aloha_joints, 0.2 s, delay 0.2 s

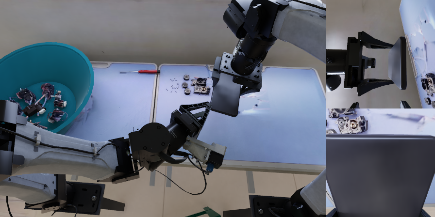R joints 26 106 92 -75 -8 39, 303 -134 139, -4 14 -99, -23 -97 -13, 77. L joints -71 92 30 55 -27 88, 206 -62 173, 71 -69 -10, -6 9 -99, 45. Camera -30 8 618, 47 7 -88, 7 -100 -4
[-1.240, 1.601, 0.517, 0.968, -0.469, 1.538, 0.49, 0.452, 1.847, 1.614, -1.314, -0.145, 0.681, 0.83]

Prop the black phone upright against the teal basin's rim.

[-1.212, 1.653, 0.488, 1.009, -0.387, 1.616, 0.49, 0.453, 1.847, 1.626, -1.314, -0.155, 0.681, 0.38]
